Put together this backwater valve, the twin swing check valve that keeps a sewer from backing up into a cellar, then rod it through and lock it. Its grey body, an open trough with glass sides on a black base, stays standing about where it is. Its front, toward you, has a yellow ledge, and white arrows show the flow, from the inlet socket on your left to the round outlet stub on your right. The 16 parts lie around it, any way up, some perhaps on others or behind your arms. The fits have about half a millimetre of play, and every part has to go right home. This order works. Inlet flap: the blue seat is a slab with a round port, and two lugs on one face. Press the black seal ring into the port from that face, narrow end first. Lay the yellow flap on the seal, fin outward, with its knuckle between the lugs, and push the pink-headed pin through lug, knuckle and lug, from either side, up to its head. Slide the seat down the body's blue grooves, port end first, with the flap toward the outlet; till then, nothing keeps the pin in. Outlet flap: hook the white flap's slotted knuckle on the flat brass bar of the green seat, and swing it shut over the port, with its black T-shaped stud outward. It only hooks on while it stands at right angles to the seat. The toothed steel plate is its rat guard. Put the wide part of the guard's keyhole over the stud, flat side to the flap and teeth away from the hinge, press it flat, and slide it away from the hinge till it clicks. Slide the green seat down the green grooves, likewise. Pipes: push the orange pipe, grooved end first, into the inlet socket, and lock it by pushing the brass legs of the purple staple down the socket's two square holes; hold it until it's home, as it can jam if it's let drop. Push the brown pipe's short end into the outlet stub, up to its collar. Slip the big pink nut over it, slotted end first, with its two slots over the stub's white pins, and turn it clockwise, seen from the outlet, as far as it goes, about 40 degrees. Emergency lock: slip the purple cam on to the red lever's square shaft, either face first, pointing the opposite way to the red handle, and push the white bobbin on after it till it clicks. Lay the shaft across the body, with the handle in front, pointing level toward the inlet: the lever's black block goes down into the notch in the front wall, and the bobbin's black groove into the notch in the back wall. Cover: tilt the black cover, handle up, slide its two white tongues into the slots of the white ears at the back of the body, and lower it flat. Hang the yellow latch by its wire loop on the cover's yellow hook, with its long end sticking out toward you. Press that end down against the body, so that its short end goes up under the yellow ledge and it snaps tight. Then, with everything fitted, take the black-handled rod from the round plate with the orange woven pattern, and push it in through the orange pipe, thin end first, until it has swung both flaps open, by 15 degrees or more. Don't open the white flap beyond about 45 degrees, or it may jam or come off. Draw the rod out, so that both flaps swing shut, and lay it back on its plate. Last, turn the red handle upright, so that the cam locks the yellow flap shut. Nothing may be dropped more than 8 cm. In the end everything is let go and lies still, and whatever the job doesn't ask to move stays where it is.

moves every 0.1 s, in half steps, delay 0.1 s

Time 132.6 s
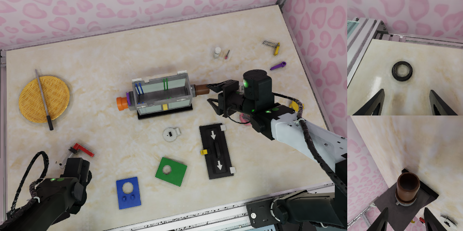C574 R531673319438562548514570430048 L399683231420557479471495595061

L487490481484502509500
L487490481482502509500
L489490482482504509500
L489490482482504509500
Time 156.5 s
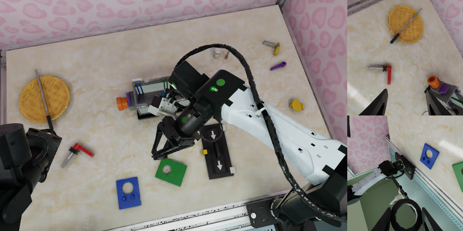C574 R493642264437553443552583519041 L423639277474579555547461579052

R464528497539466540490
R462534495537466540490
R465538491537466541490
R465542489535464541490
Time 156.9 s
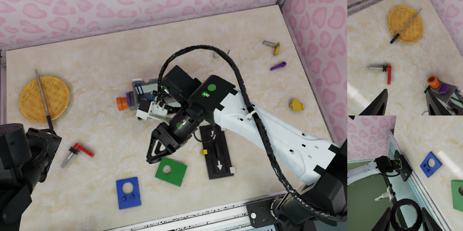C574 R490644263437552443536585538041 L423639277474579555547461579052

R466544486535464543490
R464546485533464543490
R463550481533464543490
R461552481532464545490
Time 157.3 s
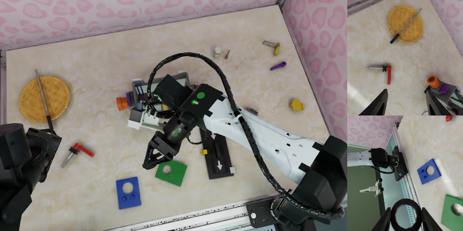C574 R486650260439551440512581557041 L423639277474579555547461579052

R461554479532464545490
R461554479532464545490
R461552479532466545490
R463552479532466547490
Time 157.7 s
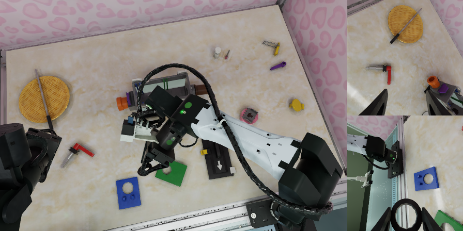C574 R482658256440550437489572568041 L423639277474579555547461579052

R463552479532464547490
R463552479532464545490
R464552477532464545490
R464550477532464545490
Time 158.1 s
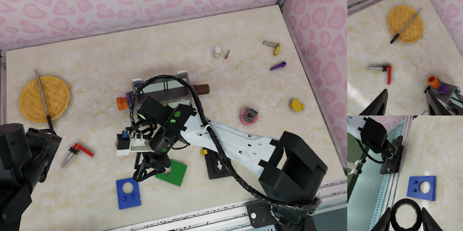C574 R478665253443549435465558574041 L423639277474579555547461579052

R464550477532466545490
R464552477530466544490
R464552477530466544490
R464554477532466545490
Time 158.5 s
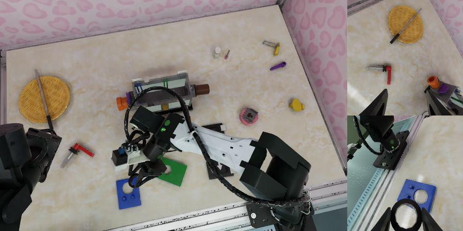C574 R473672249445549432445539573041 L423639277474579555547461579052

R470536486524474535490
R471530491522476533490
R471528493522478533490
R471530493521480530490
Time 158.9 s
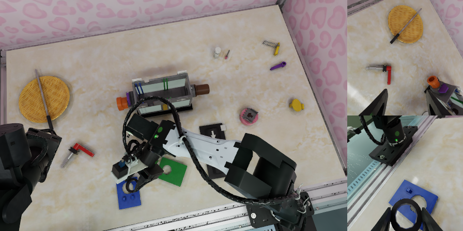C574 R470678245447549430431523568041 L423639277474579555547461579052

R477528492516484523490
R477526494514486521490
R478522498515488519490
R478522498515488519490
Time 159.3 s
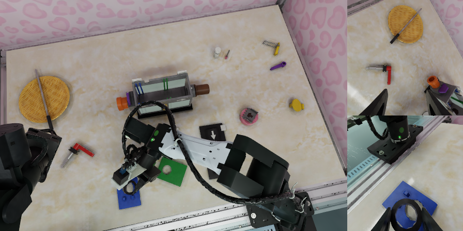C574 R468681244448549429424512564041 L423639277474579555547461579052

R478526496513488517490
R478528496513488517490
R480528496514488515490
R484524497510492512490
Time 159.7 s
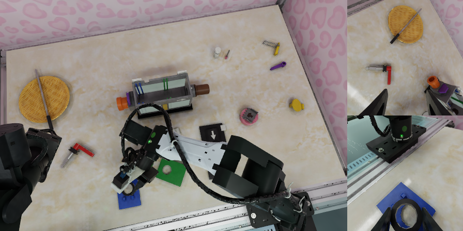C574 R467682243449548429420505560041 L423639277474579555547461579052

R487518502509494508490
R489516502507498505490
R489516504505498505490
R491518502
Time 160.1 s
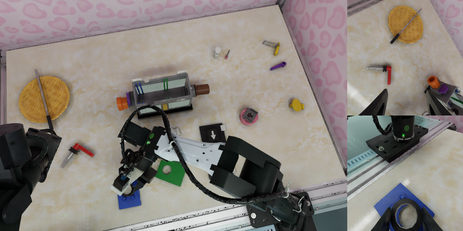C574 R466683242449548429419500558041 L423639277474579555547461579052

R491518502
R493516503
R493510503
R495502503
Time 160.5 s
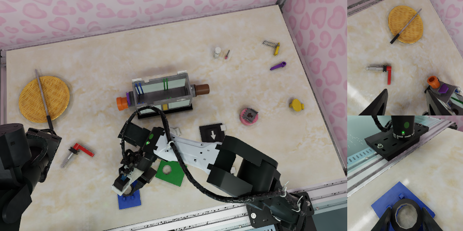C574 R465685242449548429418499557041 L423639277474579555547461579052

R496500501
hold
hold
hold
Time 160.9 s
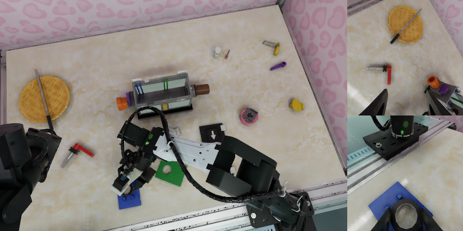C574 R465685243449549429418497557041 L423639277474579555547461579052

hold
R502506502
R501510504
R501510504
R501514506
R501514506502502500490
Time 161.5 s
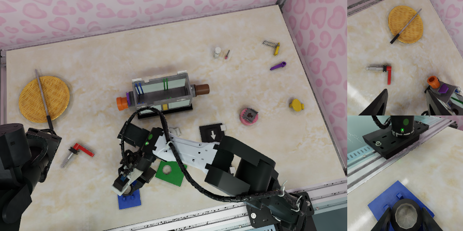C574 R465686243449549429418498557041 L423639277474579555547461579052

R501510506
R501506506
R505506505
R506506503
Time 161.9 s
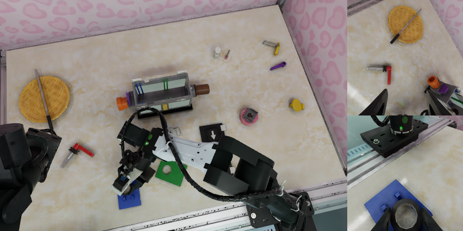C574 R464687243449549430418496557041 L423639277474579555547461579052

R506506501
R506506503
R508506501
R508506501
R506506501
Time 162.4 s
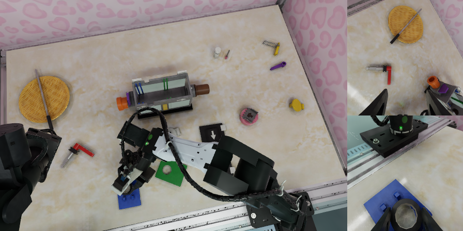C574 R464688243449549430418496557041 L423639277474579555547461579052

hold
hold
hold
R502500500
R502500502
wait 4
R502504502
R502508502
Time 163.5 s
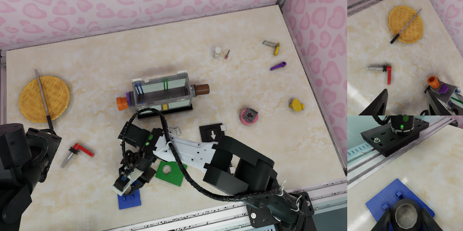C574 R465688243449550430418497557041 L423639277474579555547461579052

R502510502
R500510500498500498490
R500510500
R500510500
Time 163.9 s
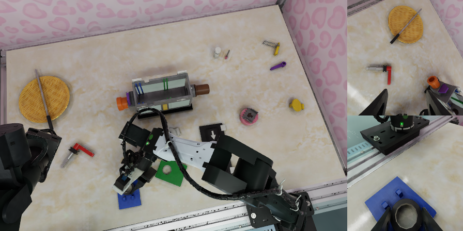C574 R465689243449550430418498558041 L423639277474579555547461579052

R498506502
R498506502
R498506502
R498506502
R498506500
R498506502
R498506502
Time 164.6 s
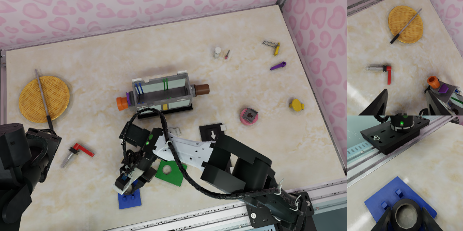C574 R465690243449549429418499558041 L423639277474579555547461579052

R500506500
R500504500
hold
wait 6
R500502500502500500516
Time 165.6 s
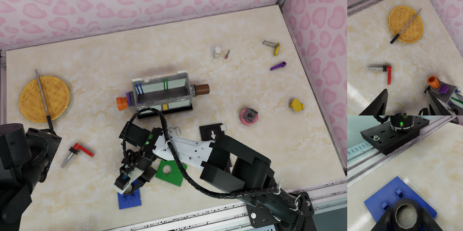C574 R465690243449549429418499558041 L423639277474579555547461579052

R502498500500500500516
R502498500500500500511
R502494498
R503494496
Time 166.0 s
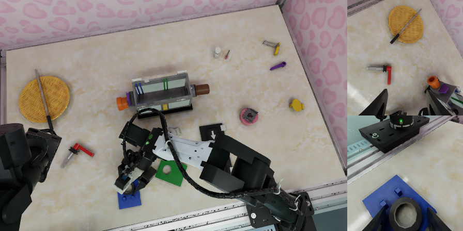C574 R465691244449550430418498558055 L423639277474579555547461579052

R503494496
R506490501
R509488506496502499500
R515482517
R522476524
R525470529
R518470522
R513466517
R510462514
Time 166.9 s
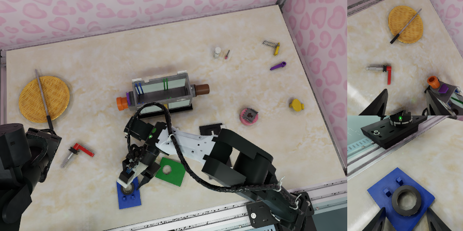C574 R468691247449550430419501559055 L423639277474579555547461579052

R507458516501498506500
R503452517499498508500
R501448516498496510500
R499446514498496510500
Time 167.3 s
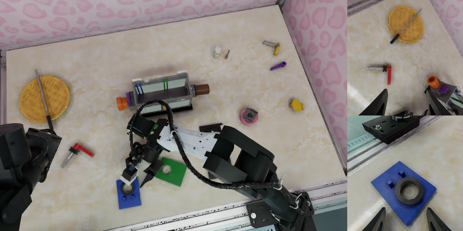C574 R471692249451552430419502559055 L423639277474579555547461579052

R500450510496496509500
R499456504497498507500
R498458500495498507500
R494460499497498507500
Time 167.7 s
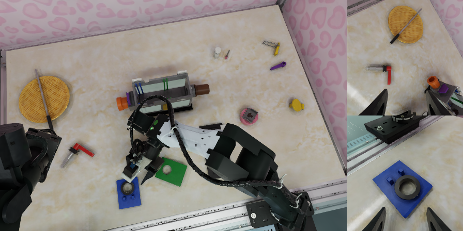C574 R471690251451552430418501558055 L423639277474579555547461579052

R494460499497500507500
R492460501496500509500
R492460501496500509500
R492462501496500509500
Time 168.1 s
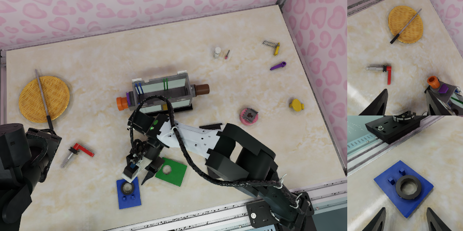C574 R472690251451552430418501557055 L423639277474579555547461579052

R492464501496500509500
R494472499497500507500
R498486498
hold
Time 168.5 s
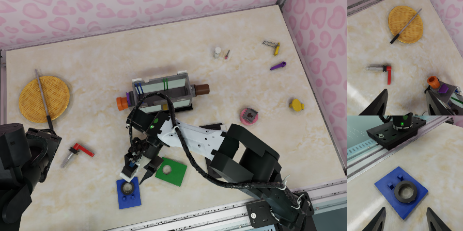C574 R471685251449550430418498557055 L423639277474579555547461579052

hold
R502504498
R502506500
R502506500
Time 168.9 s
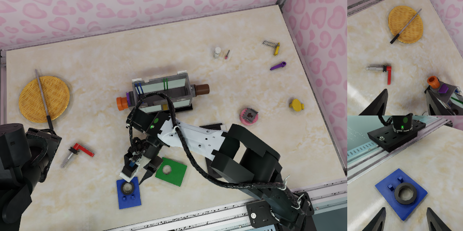C574 R470684251449549429418498557055 L423639277474579555547461579052

R502506500
R502506498
R500506498
R502506498
R502506498
R515478497501506496500 L516518489492508499482
R529452495503510494500 L535536476484516499482
R535430496505514495500 L547552466478520498490
R532414504511518498500 L555568453472526497500
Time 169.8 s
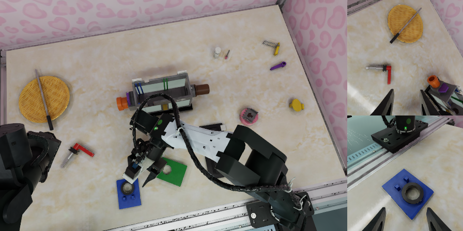C574 R474681249449549429419501559055 L425640277475580555549461578034

R533418506511520496500 L557576446468526498500
R533436506510520492500 L555572445468526496500
R533440506510520488500 L557570446468528496500
R535442507511522486500 L555572443466528496500
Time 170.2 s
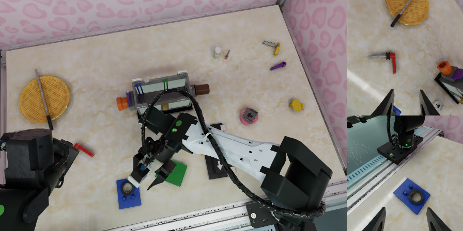C574 R480665249443550435424498565055 L433648272481586548557470576034

R540444505509522485500 L556574441466528496500
R543442508509524485500 L556576439464528495500
R547444511509524483500 L556578437462528497500
R545450510507524483500 L552576439464528497500
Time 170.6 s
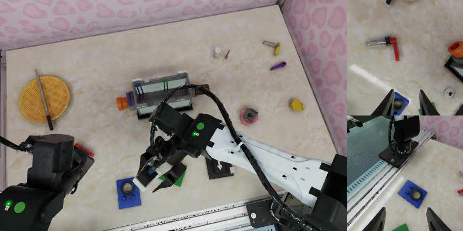C574 R485653248438553442430496571055 L441656267488591540566477572034

R550458528508526481500 L553578437462528497500
R557468543510530479500 L553578435462528497500
R554478551510530479500 L551572436464526497500
R551488562512530482500 L551572434464526497500
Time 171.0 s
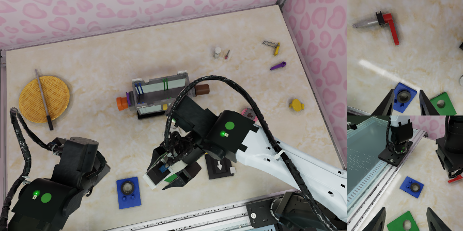C574 R493643252434557451439496579055 L449665261493596529575486565034

R545498574511530484500 L549570434464526495500
R542506581513530484500 L547568435464526495500
R539512587515528486500 L544566437466524496500
R535512588516524489500 L544562439468524496500
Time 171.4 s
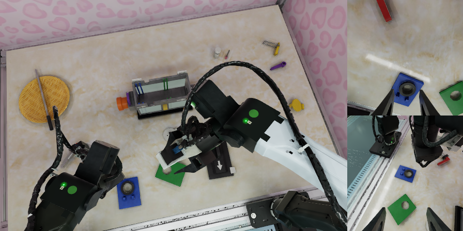C574 R500642260431561461450499586055 L456673256497598518581492558034

R531510585518522491500 L540558440470522496500
R519508563516514493500 L524544449476516498500
R514512554516510493500 L517536454478512500500
R512512553514508492500 L512532456478512500500
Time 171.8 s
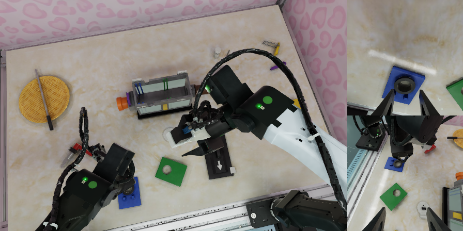C574 R506644272429565472461498592055 L463680252500600508587496550034

R514514557514510492500 L513534452478512500500
R512516555512510490500 L511532453478512500500
R508518542510506492500 L504526454480510500500
R505516538510506492500 L500522457481508503500
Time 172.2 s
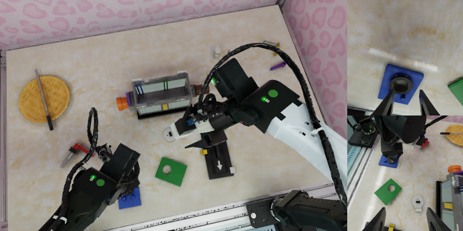C574 R509644277429566477465496594055 L466683251501600505588497547034

R506514536510506492500 L496518458483506503500
R505514538510506492500 L493516460483506503500
R505514540510506492500 L491516460483504503500
R505514540510506492500 L491516460483504503500
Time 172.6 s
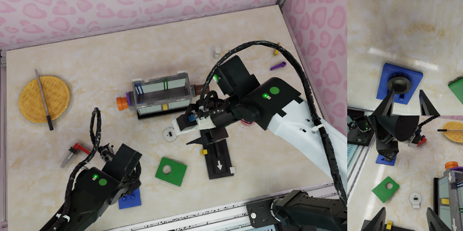C574 R510645280429567479468495594055 L467684250502600504589497546034

R505514538509504494500 L492514466485504503500
R502512531509504494500 L495508475489504502500
R501512527509502494500 L495502485493502503500
R498510522509502494500 L496500491
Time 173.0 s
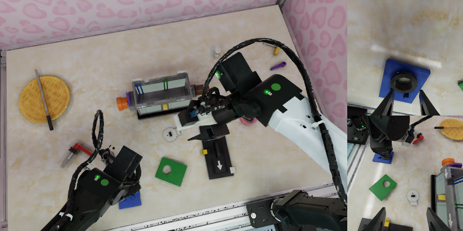C574 R511645282429568481469495595055 L467686247501600499590500544034

R498510522509502494500 L497500495
R498510522509502494500
R498510522509502494500
R497508518507500495500
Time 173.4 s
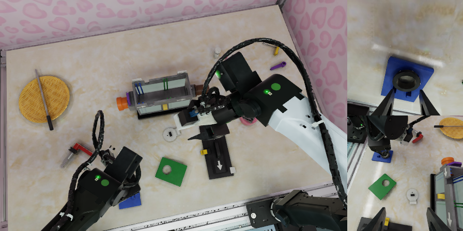C574 R511646283430569482470494595055 L466686246500600497590501544034

R497504514
R497502507
hold
hold
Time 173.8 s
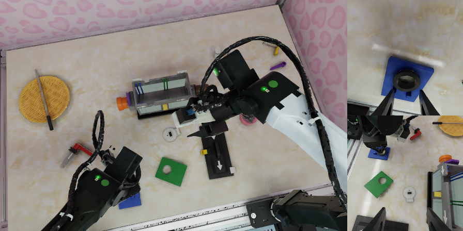C574 R511647285431571484470492595055 L466686246500600497590501544034

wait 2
L500508500
L500514500
L500520502502502502500
L501520504
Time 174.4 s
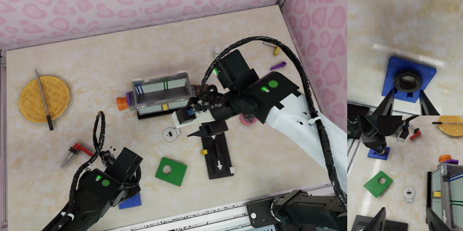C574 R511647285431571484470492595055 L466687245500600496590502544034

L502514509
L502512511
L502512513
L500514510
